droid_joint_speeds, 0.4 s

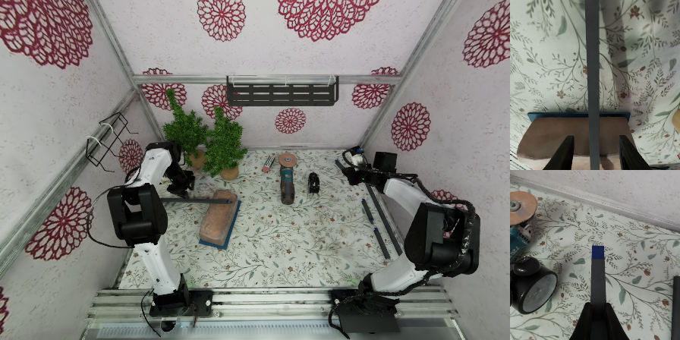R joints -14 99 66 -13 -24 -24, 465 -347 150, 74 24 -63, 34 -94 4, 14. L joints 8 116 101 -78 7 -69, 373 336 123, -3 -12 -99, 97 -24 0, 45. Camera -56 59 795, 63 0 -77, -1 -100 0

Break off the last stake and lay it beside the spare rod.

[-0.15, 0.26, -0.04, 0.39, 0.04, 0.13, 1.00, 0.00, 0.00, 0.00, 0.00, 0.00, 0.00, 0.52]
